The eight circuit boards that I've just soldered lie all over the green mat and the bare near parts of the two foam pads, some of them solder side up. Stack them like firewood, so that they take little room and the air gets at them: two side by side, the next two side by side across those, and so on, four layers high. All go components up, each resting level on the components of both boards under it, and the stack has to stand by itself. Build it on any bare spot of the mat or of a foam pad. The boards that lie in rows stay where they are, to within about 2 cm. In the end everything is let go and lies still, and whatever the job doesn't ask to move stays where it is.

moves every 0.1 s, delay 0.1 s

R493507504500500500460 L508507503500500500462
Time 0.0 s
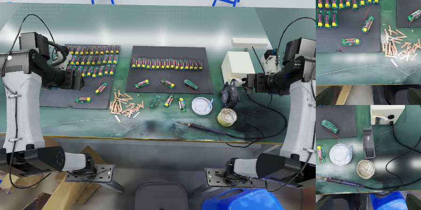C559 R597631354503588547600500496092 L419632358502589545600501495092

R487514508500500500460 L516513505500501500462
R480522511499500500471 L526519507501501500482
R477524511499501500489 L530520507502500499500
R479520509500502500495 L527516504503498499500
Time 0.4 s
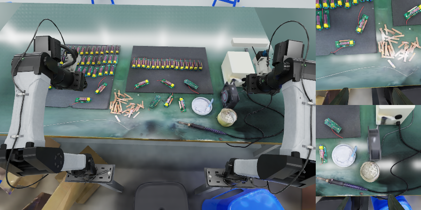C559 R591638359500589546600501499042 L427639361504590544599500489055

R480520508 L526515504503498499500
R480521509 L527516505503498499500
R479522509500502500500 L528518506503499499500
R479522509 L528519506503499499500
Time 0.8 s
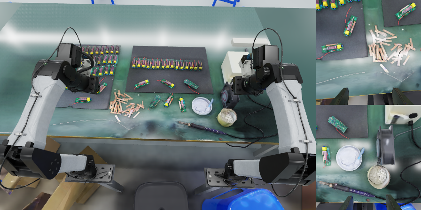C559 R583646363499589545600501500042 L437647364506589544599500486055

R478524511 L529520507503499499500
R480525511499502499500 L526518506502499499500
R480528511497502499500 L526520507501499499500
R480528512498502499500 L528523509501500499500
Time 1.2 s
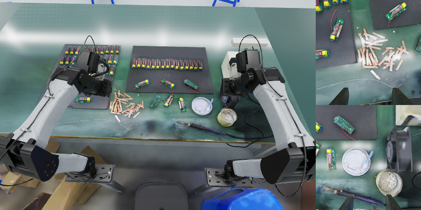C559 R576653366498589546600501501042 L446653366508588547599500483055

R482525510 L525523508
R482525510498502499500 L525523507500500500500
R480526512498501499500 L527523508501500499500
R483523510 L523520507
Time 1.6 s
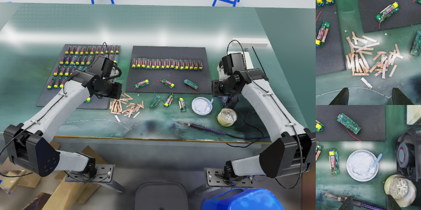C559 R568661371498589545600502502042 L456662370511587548598499479055

R482525509 L523522506500501500500
R480525511499501500500 L526522509501501500500
R484520508 L521518506
R485523507497501499500 L522520505500501500500
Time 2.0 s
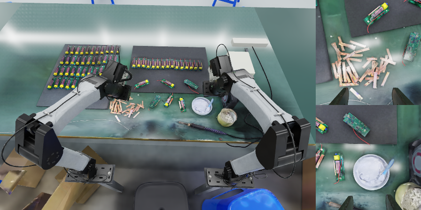C559 R562669375497590543600502503042 L465670372512587547597499476055

R482523510 L525520508502502499500
R477527512498500499500 L530523508501503499500
R477527511 L529526506500503500500
R479525511498500499500 L528524507501503500500
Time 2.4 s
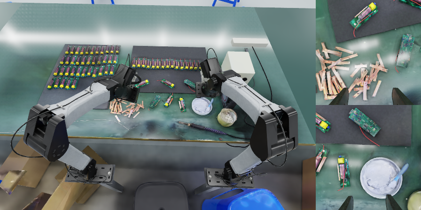C559 R555677379496591541600502505042 L474677375516586548596498471055

R480521512 L527522507501503500500
R480518513500499499500 L525521506501503500500
R480514515501499500500 L524519506501503500500
R480510517 L523516506501504500500
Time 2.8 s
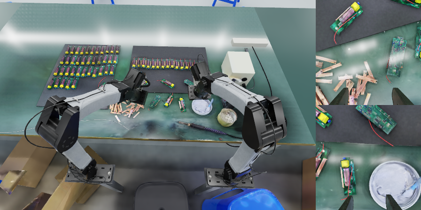C559 R549685380496593537600502506042 L481683377518586548594499467055

R480508517502499501500 L523515507501504500500
R480507516501499501500 L523511508502504499500
R481506515 L524507509503505498500
R481504515501499501500 L524502510504506498500
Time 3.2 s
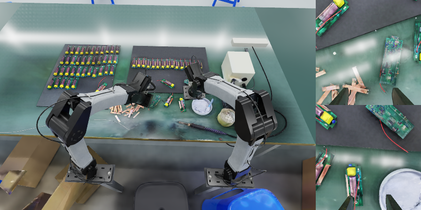C559 R544691384495594535600502508042 L487691378520586547593499463055

R481503514 L524501510504506498500
R482502513501498501500 L525499510504507498500
R484502511 L523497510504507497500
R487500509 L520494508503506497500
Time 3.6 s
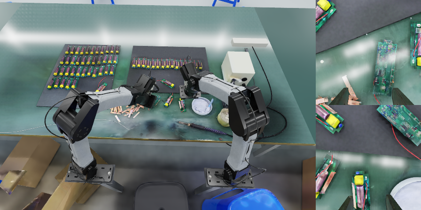C559 R541694387495594534600502509042 L491695379521586547591500459055

R488499507501498501500 L518493508503506497500
R487498508 L520493507503506497500
R488498508 L519493507503506497500
R488499506500498502500 L518493506503506497500
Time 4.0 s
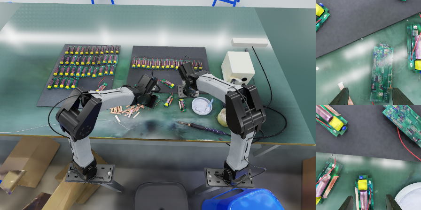C559 R539695388495594534599502510042 L493696380523585547589501455055

R489499506500497502500 L518492507504507496500
R488498506499497502500 L519492507504508496500
R488499505499497501500 L518494505503508497500
R490498505500497501500 L515495504502507498500
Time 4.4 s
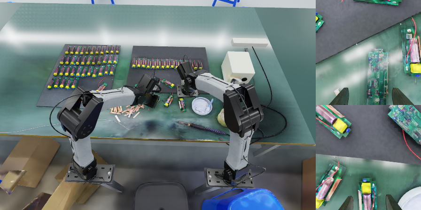C559 R537696389494594533599503511042 L495696381526584548587501451055

R491498503 L514493504502505497500
R492497503 L513492504502504497500
R492497503 L512491505502503497500
R492497503 L512491505502502497500
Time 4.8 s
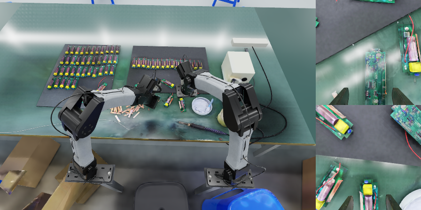C559 R537696389493594532599503511042 L496696381527584547586501449055

R493497502 L512492505502502497500
R494498501 L510493503501502497500
R497499501 L506496501
L503498501
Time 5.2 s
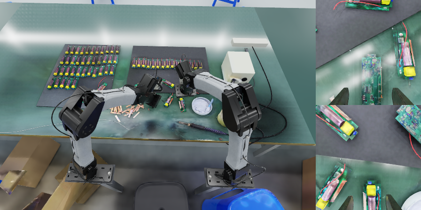C559 R535695390492594533599504513042 L498694382530583548585500447055

L502499501
hold
hold
hold
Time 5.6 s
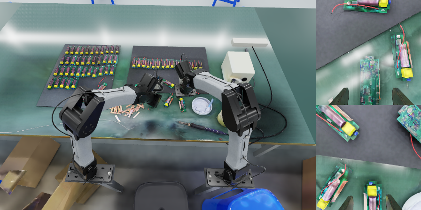C559 R535695390492594533599504513042 L499694382531582548585499447055

R501505500499501500500 L500505500
R502510500498502500500 L500511500499499501500
R502515498497502499500 L499516498498499502500
R502515498497502499500 L497518496497499503500
R502513498498501499500 L496515497497498503500
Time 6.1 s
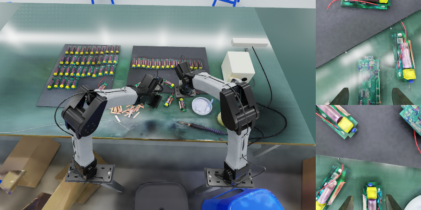C559 R535698390493595530599503513042 L499697382530583547585499447055

R502511499498502499500 L496512498498498502500
R502510499 L496511498498498502500
R502510499498502499500 L496510498498498502500
R502510499 L496511498498498502500
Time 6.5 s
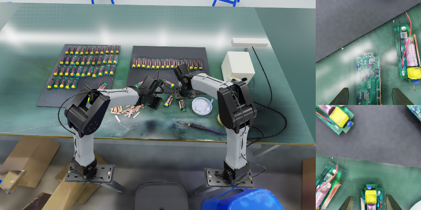C559 R535702389494596528599502513042 L499701382529585545585500447055

R502510499498502499500 L496511498498498502500
R502507499 L496508498
R501504500 L496505499
L497503499
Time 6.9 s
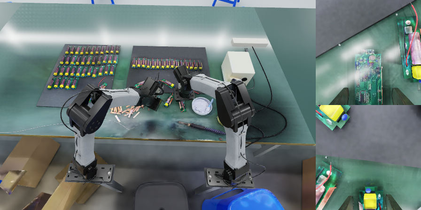C559 R536705388496597525599501513042 L499703381527586543585500447055

L496503499
L497503499
L496503499
L497503499
L497503499
L497503498
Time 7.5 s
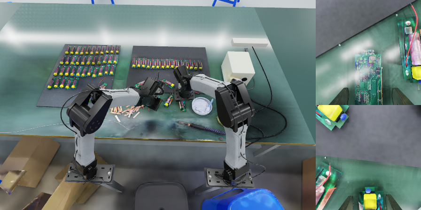C559 R536705388496597525599501512042 L499703381527586543585499447055

L497503498
L497503498
L497503498
L497503499
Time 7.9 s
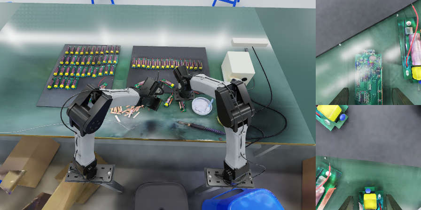C559 R536705388496597525599502512042 L499703381527586543585499448055

L498502499
hold
hold
hold
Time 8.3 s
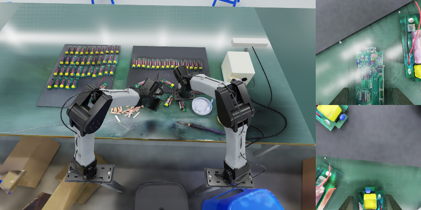C559 R536705388496597525599501512042 L498704381527586543585500448055

hold
R501500500500500500466 L500500500500500500464
R501500500500499500466 L500500500500500500464
R501500500500499500485 L500500500500500500483
R501500500500500500495 L500500500500500500493
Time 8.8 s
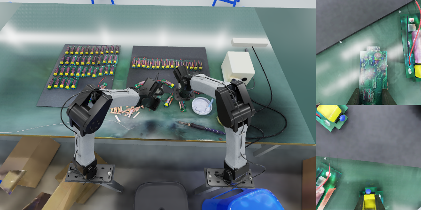C559 R536705388496597526599501512014 L498704381526586543585500448027

R501500499500500500495 L500500500500500500493
R501500499500500500495 L500500500500500500493
R500493501502500501504 L501493501501500499490
R500486502503500502500 L502485503503500498490
R499476503506500503500 L503475504505500496490
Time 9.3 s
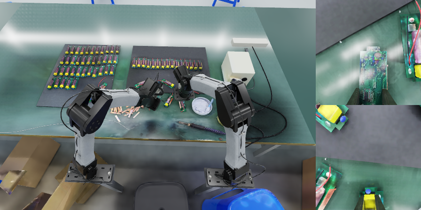C559 R536705389496596526599501512014 L498704381526586543585500448027

R498467505508500504500 L505465506507500495490
R498466504507500504500 L505460505506500493490
R499471502505501503500 L504457505505499491490
R498478499503503502500 L503456503501498487490
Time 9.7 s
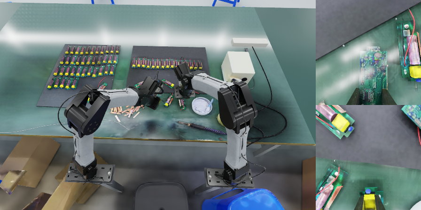C559 R535700390494595530599503512014 L499700381528585545585499448027

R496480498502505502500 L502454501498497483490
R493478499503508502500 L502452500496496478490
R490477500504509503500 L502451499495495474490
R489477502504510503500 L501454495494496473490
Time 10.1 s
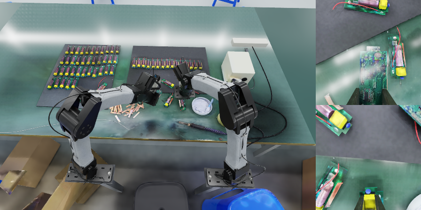C559 R535700388495596529600503508014 L499691382537581545587487452027

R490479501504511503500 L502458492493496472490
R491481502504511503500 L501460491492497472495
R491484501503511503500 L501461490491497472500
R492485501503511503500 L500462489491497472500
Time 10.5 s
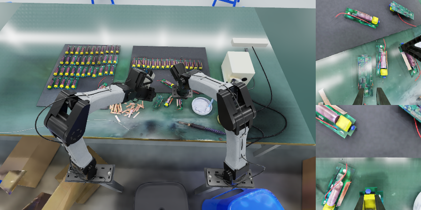C559 R532698388497595530600504499014 L498682381553573543584463459017

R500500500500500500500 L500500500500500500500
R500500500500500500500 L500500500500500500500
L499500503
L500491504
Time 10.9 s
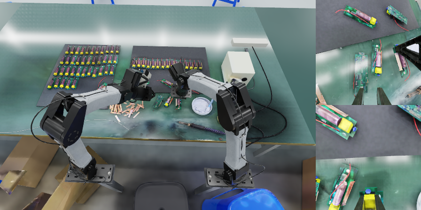C559 R531697388497595531600505495014 L497682380557571542582455464018

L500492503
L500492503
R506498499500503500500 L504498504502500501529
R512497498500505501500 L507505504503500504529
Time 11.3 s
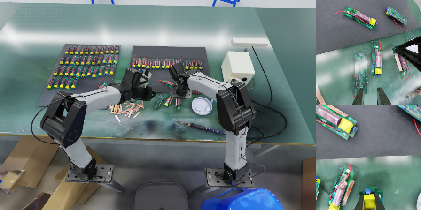C559 R531697388497595531600505495014 L497682380558570542581455464033

R516496497500509501500 L512512505504500508514
R520494496500512501500 L514515505505500511500
R517490499501510502500 L511506508506500508500
R516487499502511502500 L509500511507500508500
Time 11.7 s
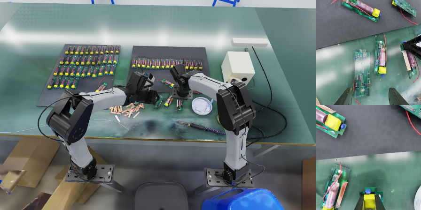C559 R535699387499596529599504488014 L500689379551575541585463463047

R516486498502512502500 L509498512508500509500
R514485498502511502500 L510499510507500508500
R514486498502511502500 L508501508506500509500
R514488497502511501490 L506500508505500509500
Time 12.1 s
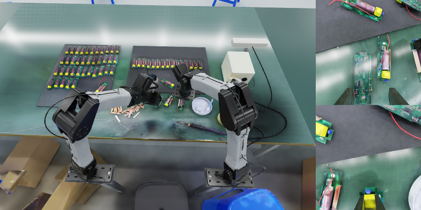C559 R537698387500596529598506480014 L502692380544578545588471462047

R514488496502511501490 L507498509506500509500
R514489497502513501504 L507497509507501511500
R514489497502515502500 L507498508507501513500
R513489497502516502500 L506497508507500514500
